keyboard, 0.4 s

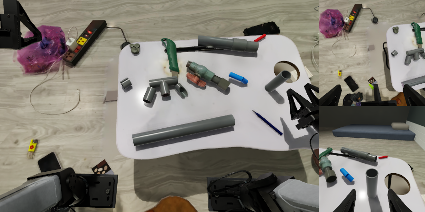R 367 454 204, -29 18 94, 96 0 29, 51. L -264 247 221, 4 89 45, 100 -2 -7, 95. Camera 556, -2 94 34, 100 2 0

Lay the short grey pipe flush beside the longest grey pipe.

R> a4 f11 w17 x1
